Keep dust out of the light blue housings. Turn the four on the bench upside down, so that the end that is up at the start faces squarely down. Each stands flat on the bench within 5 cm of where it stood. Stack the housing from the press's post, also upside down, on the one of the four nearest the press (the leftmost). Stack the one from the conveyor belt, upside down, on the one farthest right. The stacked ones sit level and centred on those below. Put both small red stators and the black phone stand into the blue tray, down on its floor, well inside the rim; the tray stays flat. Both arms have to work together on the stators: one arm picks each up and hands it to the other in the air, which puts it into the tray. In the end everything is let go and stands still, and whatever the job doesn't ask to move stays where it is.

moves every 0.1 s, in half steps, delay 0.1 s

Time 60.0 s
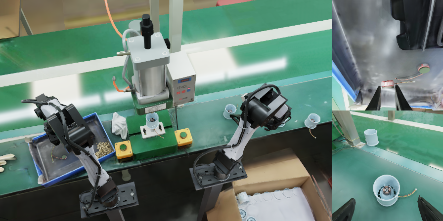C556 R582790451436540565572501570089 L382796409478597492554505416017

L514540479491500496490
L514540477491500496490
L515536475491498496490
L515530475489498495490
L514526477491498496490
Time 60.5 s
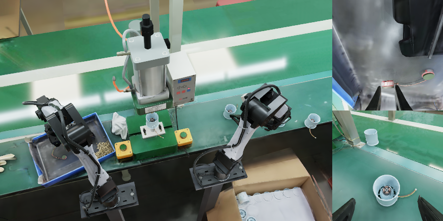C556 R582790451436540565571500570089 L382799410478597492554505416017

L514524477491500496490
L514522477491500496490
L514522477491498496490
L511518482492500498490
L507512489
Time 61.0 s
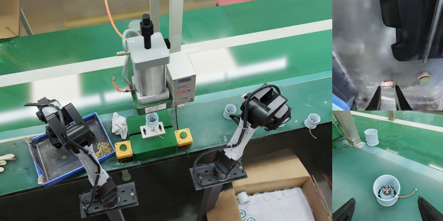C556 R582790451436540565571500570089 L383801408479597489554502416017

L503506495
hold
hold
hold
R494512507
R488526513
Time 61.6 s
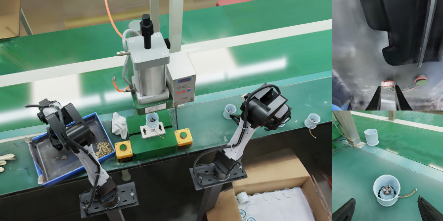C556 R582790451436540565571500570089 L384803407479597487554501416017

R477540517
R470542511492504508500
R471536507489504511500
R476528504489506511500
R481524503491504510500
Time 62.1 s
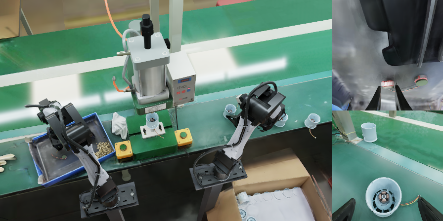C556 R579796455436541565570496571089 L384803407479597487554501416017

R483520502492504508500
R485518502492504506500
R486514498494504507500
R486516498492504506500
R485518500492504506500
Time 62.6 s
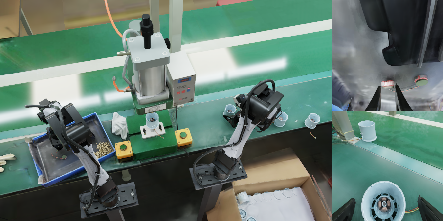C556 R576799457436541565571498571089 L384803407479597487554501416017

R487516501494502507500
R490512497492502506500
R493508494495502505500
R497504495
R497504495
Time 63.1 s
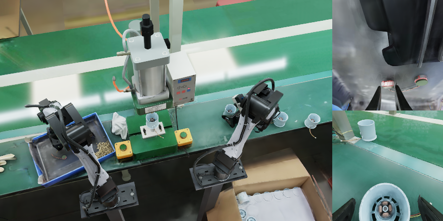C556 R575801458435541565571500571089 L384803407479597487554501416017

R497504495
R497504495
R499504498
hold
hold
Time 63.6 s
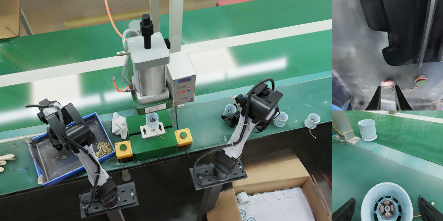C556 R575801457435541565571501570089 L384803407479597487554501416017

hold
R500500500500500500460 L500498500500498500525
R500500500500500500460 L500500500500498500525
R500500500501500498460 L500500500500500500519
R500500500500500500460
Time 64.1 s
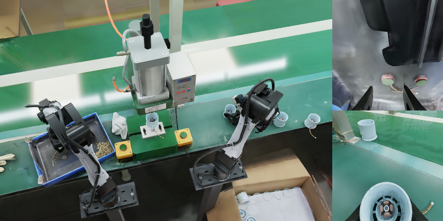C556 R575801457435540565571502570051 L384803407479597487554501416041

R500500500500500500460
R500500500500500500460
hold
R500480500 L500484500
R500460500 L500468500
R501456502495498488490 L497438503
R510454511495494472490 L488408513505500503500
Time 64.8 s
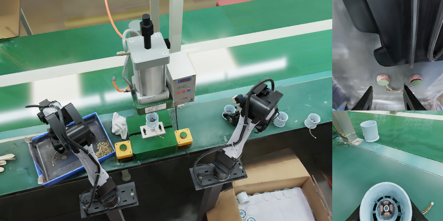C556 R573800456434541563571507570051 L386802404482597484554496416041

R514462518498492468490 L479404524512500509500
R520468520494490459490 L479398525515500512500
R518472517489486454490 L485398519512500509500
R518470517489484447490 L485408517511500507500
R524468521490482444490 L485420519512500509500
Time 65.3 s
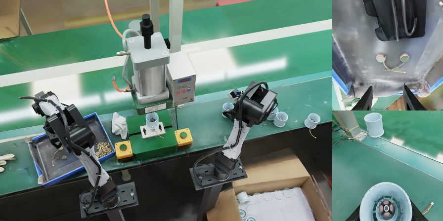C556 R572796456437557553567505574051 L385789405483597483554495416041

R523472516488482443490 L488444515510500509500
R525474515486482443490 L489458511511500507500
R526476513486484443490 L489464511509500506500
R526476511486484443490 L491464512509500506500
R527478509486484443490 L489464511509500506500
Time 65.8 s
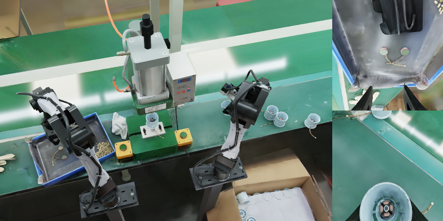C556 R571795456451580534556499583051 L385784406482597484554496416041

R527476509488484443490 L491468512509500506500
R527478509488484443490 L492472508509500506500
R527476509488486443490 L495482505505500503500
R528476510488486443490 L498492501
R528476510486488443490
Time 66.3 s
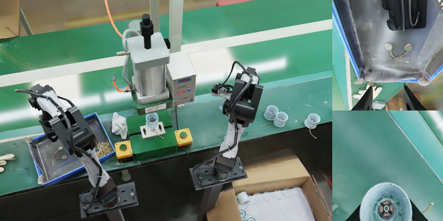C556 R571795455473595516543497590051 L384780407479597488554501416041

R529480508486488445490
R529486508486488445490
R528496503483488446490
R526498503483488446490
R528498503484488444490
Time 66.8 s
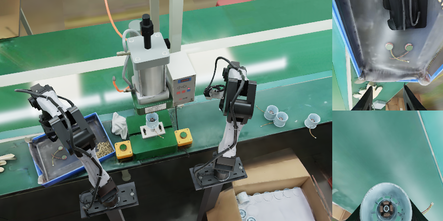C556 R571795454502600502531498595051 L383780407479597488554501416041

R528498505486486445490
R529498508488488445490
R527496507489488449490
R526498511494492461490
R525498515499496471490
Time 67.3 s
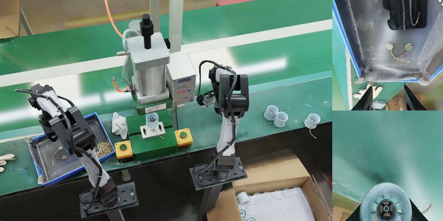C556 R572800452529595490521504598051 L383780407479597488554501416041

R523498516503498480490
R517496515504498485490
R513500514503498488490
R510506509503498490490
R511510507502498492490
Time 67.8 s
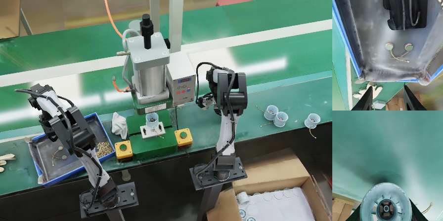C556 R574801452536593489520503598051 L383780407479597488554501416041

R510508503500498492490
R510502501498498491490
R510498501500498492490
R510496503500498492490
R508496502500498492490
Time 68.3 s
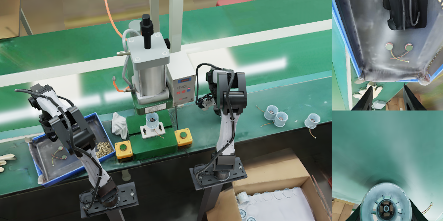C556 R574803453536593490520503598051 L383780407479597488554501416041

R508496502500498492490
R508496502500498494490
R506496502
R504498501
hold
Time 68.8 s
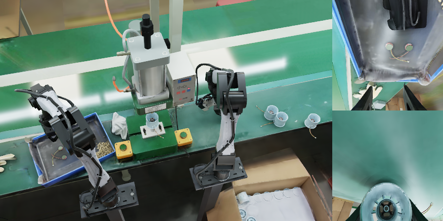C556 R575803453539591490520502598051 L383780407479597488554501416041

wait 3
R499504502
R499508502
R500506500499500502534
R500504500501498502534
R500502500502500501526
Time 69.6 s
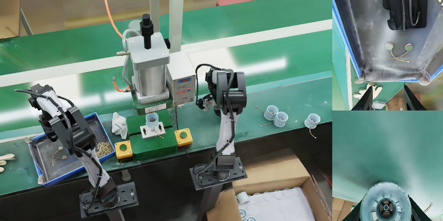C556 R575803453540591490520502598070 L383780407479597488554501416041

hold
hold
hold
hold
R502490499500500506500
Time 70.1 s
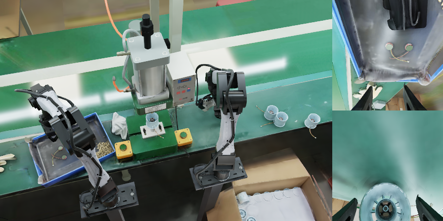C556 R575804453540591490519502598083 L383780407479597488554501416041

R504480499503500513500
R504460501506498524500
R508438502509500536500
R507422504514500543500
R504416516518498548500
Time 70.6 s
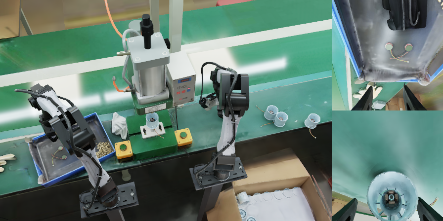C556 R577800451531594489520505598083 L384780407479597488554501416041

R494436521527540538500
R488460522532584527500
R483478518532620521500
R488480515530642518500
R492478514529654516500
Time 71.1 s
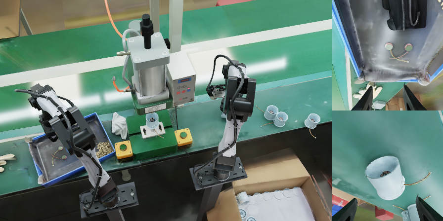C556 R578793451513599494554498584083 L384780407479597488554501416041

R492476514525660515500
R492476516523662516500
R493474519521664516500
R493474519517664515500
R493474519514664516500
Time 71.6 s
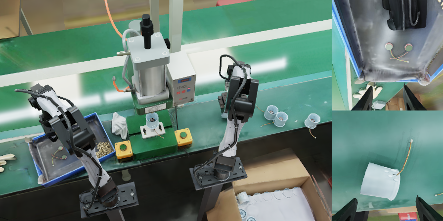C556 R577794451503600496600497495083 L384780407479597488554501416041

R495474519510664515500
R495474517508666517500
R495474519504666516500
R497474520502666517500
R497474518497664518500
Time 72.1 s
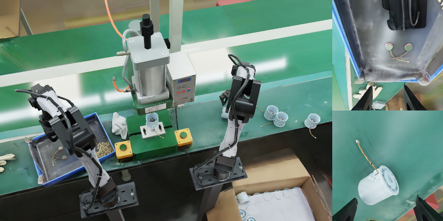C556 R576794450495600496559500419083 L384780407479597488554501416041

R499474518495664519500
R497490520496618530500
R495504519502574540500
R492516514506538547500
R488528513509518552500
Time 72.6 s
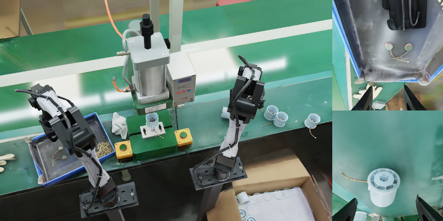C556 R577794451480598501488498401083 L384780407479597488554501416041

R481530509508508541500
R477524508507502529500
R477516508508500519500
R481514508505502514500
R486510505503502511500
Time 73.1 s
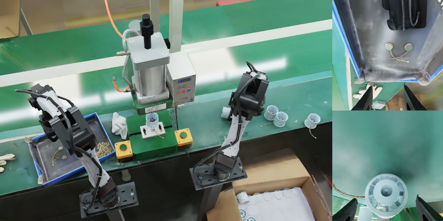C556 R575800452463593505482499402083 L384780407479597488554501416041

R487512503502502509500
R486512505502502507500
R485514502500502508500
R487514503500502508500
R487510503500502508500
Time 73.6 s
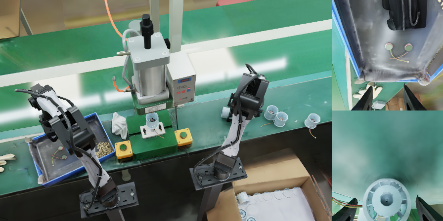C556 R574802452462592506482499402083 L384780407479597488554501416041

R489504503500502506500
R489500503500502506500
R491500504500502506500
R491500504500502506500
R491500504500502506500
R491500502
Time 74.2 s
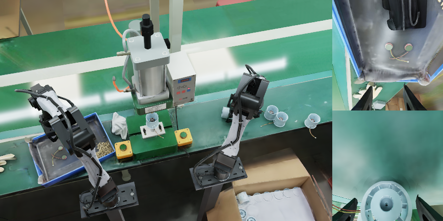C556 R574803452461592506482499402083 L384780407479597488554501416041

R493500502
R496500501
hold
hold
hold
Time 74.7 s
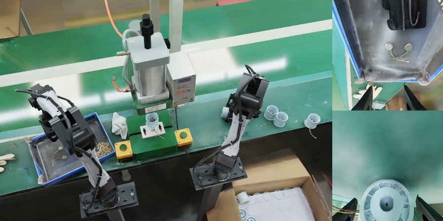C556 R573803453459591507481499402083 L384780407479597488554501416041

R500500500500500500460
R500500500500500500460
R500500500500500500460
R500500500500500500460
R500500500500500500460
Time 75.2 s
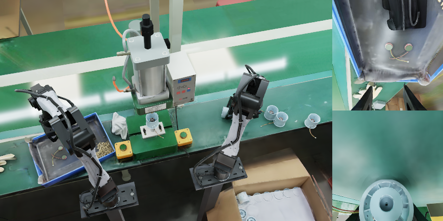C556 R573803453459591507481499402051 L384780407479597488554501416041

R500500500500500500460
R500480500
R500460500
R505456503504494485490
R512452518514488469490
R519448522520484456490
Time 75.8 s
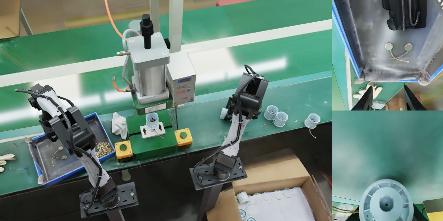C556 R571802451459591503483495402051 L384780407479597488554501416041

R527452515520484449490
R530462504516484446490
R530470497512484445490
R532472498513484443490
R535472499513484443490
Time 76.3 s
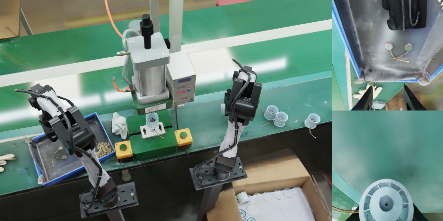C556 R571796454483598510497510401051 L384780407479597488554501416041

R535472499513486443490
R537472500513484441490
R537472500513484441490
R537472500514484440490
R539474500514484440490
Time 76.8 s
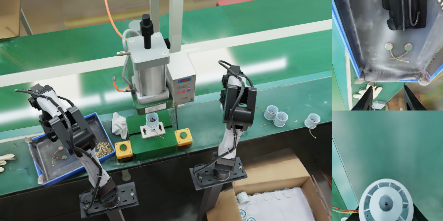C556 R573795454514597519514517403051 L384780407479597488554501416041

R539474500512484439490
R539472500512484439490
R537472500512486439490
R537470500512486439490
R535470499512486439490
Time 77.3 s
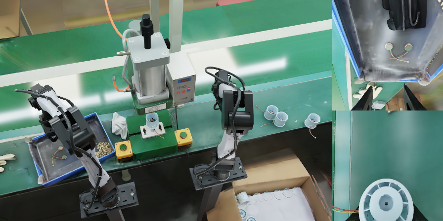C556 R575796455537588529531518407051 L384780407479597488554501416041

R535472499512486439490
R533474498512488437490
R532476496511488437490
R529480493509490436490
R527486491504492437490
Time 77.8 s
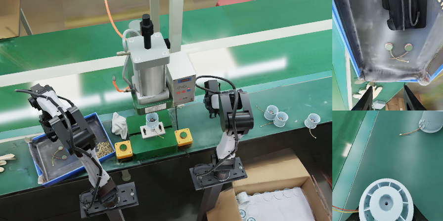C556 R577796457557569544548516414051 L384780407479597488554501416041

R526494486500492436490
R525498484499496442490
R524500481495498447490
R523500483494502461490
R523500485493504473490
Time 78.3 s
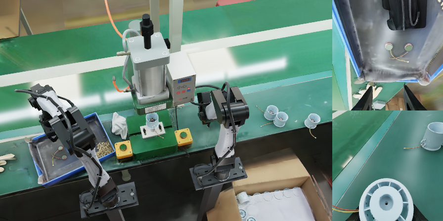C556 R577799457570548553558506419051 L384780407479597488554501416041

R519498491496506482490
R516496494500506485490
R514498495499506487490
R514500495499506489490
R512500495501506490490
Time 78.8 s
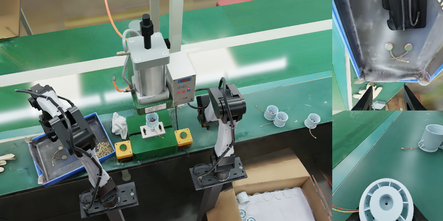C556 R578802457572545553559501419051 L384780407479597488554501416041

R512500495500504492490
R510498492498504493490
R510500492495504495490
R510498494495504495490
R510498494495504495490
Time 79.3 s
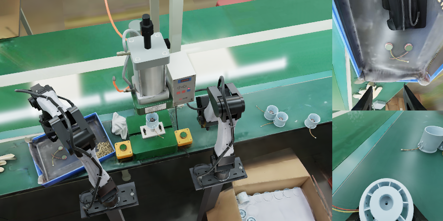C556 R579802457574542553558501419051 L384780407479597488554501416041

R510498494497504495490
R507498496
R505498495
R505498497
R505498497
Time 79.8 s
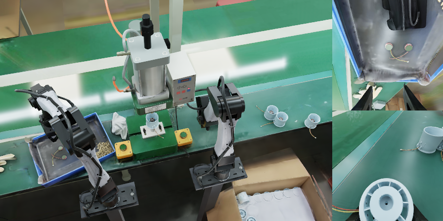C556 R579802456574542552558499418051 L384780407479597488554501416041

R504498499
hold
hold
R502498501501500498532
R502498501501500498532
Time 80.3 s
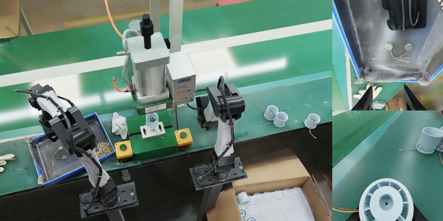C556 R579802456575542551557498418054 L384780407479597488554501416041

R502498501500500500525
R501494502
R499494502
R499494502
R487480494
R473468485
R458434485512504503508
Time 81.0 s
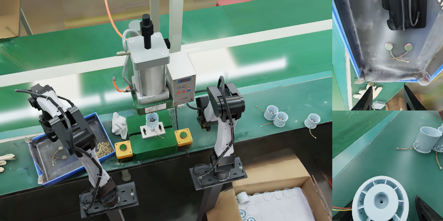C556 R580802453576544549557492418081 L384780407479597488554501416041

R449410491521508506508
R478394521533524509500
R509392546541538511500
R538416553535548509500
R558440548530552506500
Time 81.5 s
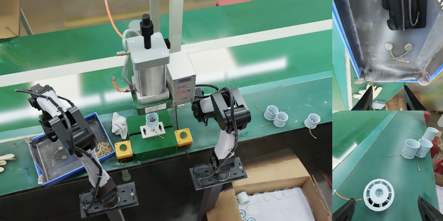C556 R577788451581543539548490413089 L384780407479597488554501416041

R568470541520552503500
R572484533516552502500
R575488530514552502500
R577490529516552500500
R581496523517552498500
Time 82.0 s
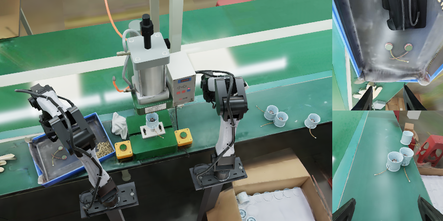C556 R593782456590543509514491401089 L384780407479597488554501416041

R582500519518552496500
R556502517518536496500
R554506514518534494500
R555508510514534495500
R553510510512532495500
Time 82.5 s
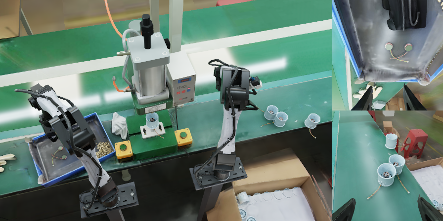C556 R607783457589542483484493401089 L384780407479597488554501416041

R544518505512526495500
R533520507511520497500
R530520504509516496500
R526520503507514498500
R517516505504510499500
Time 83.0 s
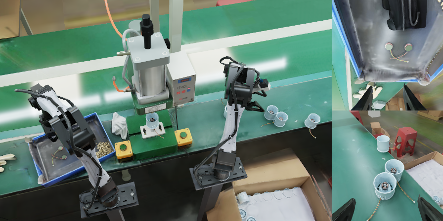C556 R616786456586541470469496405089 L384780407479597488554501416041

R513514506504506499500
R511516505
R511518505
R510522501
R509524496
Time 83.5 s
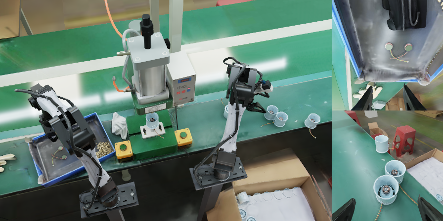C556 R619788456585541468465500406089 L384780407479597488554501416041

R505522495494500500500
R503518495493500502500
R501516496
R501514498
R501514498
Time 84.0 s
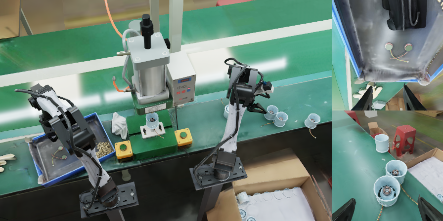C556 R620789456585542468465500406089 L384780407479597488554501416041

R501512498
R499510498
R501506498
R500504500
hold
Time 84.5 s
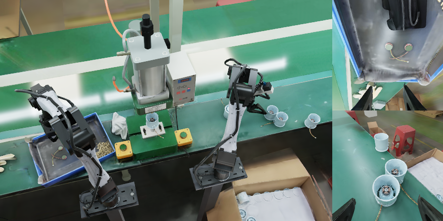C556 R620790455585541467465498406089 L384780407479597488554501416041

hold
hold
hold
R509514498
R518526496
R526536488
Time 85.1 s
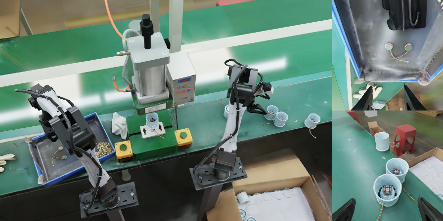C556 R620792456585542468465500406089 L384780407479597488554501416041

R527534484494500500500
R523528485492498500500
R517520490492498500500
R515514491492498500500
R514510493494498498500
